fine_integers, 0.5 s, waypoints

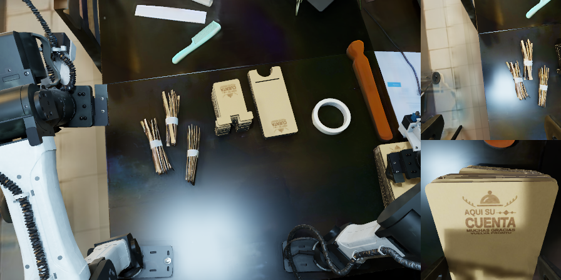R 182 -436 77, 0 -2 -100, 9 -100 2, 89. L 271 272 319, 47 -1 -88, -2 -100 0, 94. Camera -17 43 918, 33 -1 -94, -4 -100 0
18152,-43627,7656,31219,1387,-22,8944,27127,27152,31854,30374,-286,7645,9400

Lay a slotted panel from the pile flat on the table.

20921,-39340,14054,30608,6302,43,8320,27125,27150,31858,30372,-285,7647,9400
